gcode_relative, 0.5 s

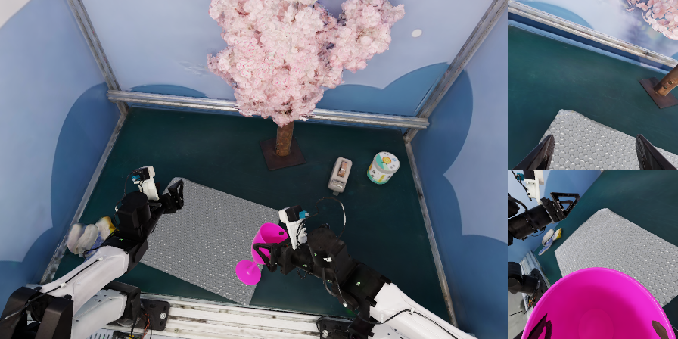R 175 -43 179, 43 78 -45, 62 -62 -48, 79. L 330 262 138, 94 -11 -31, 0 -95 32, 77. Camera -93 -13 896, 56 3 -83, 10 -99 3

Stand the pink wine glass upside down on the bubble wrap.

T1 G91 G1 X63.5 Y-2.4 Z3.4 A18.8 B15.8 C-16.3 S73.7
T2 G91 G1 X-48.2 Y-72.3 Z47.4 A-29.3 B-2.9 C4.1 S54.8
